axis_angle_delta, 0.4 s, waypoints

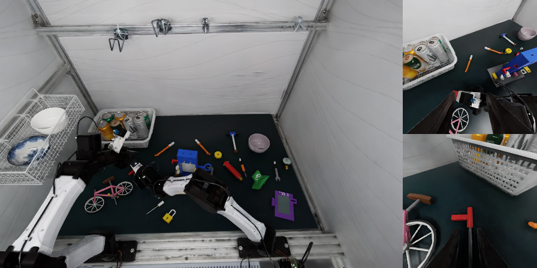R 340 255 28, 61 66 -44, 75 -67 3, 29. L 318 229 242, 68 -39 -61, -50 -87 0, 51. Camera -138 -58 879, 65 -1 -76, -2 -100 -1

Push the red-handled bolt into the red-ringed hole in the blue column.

right position: 0.3 0.0 -1.4; rotation: -0.92 0.39 0.02 2.0; gripper: 3.0
left position: -0.1 -0.2 -0.1; rotation: -0.29 0.44 -0.85 0.4; gripper: 5.2
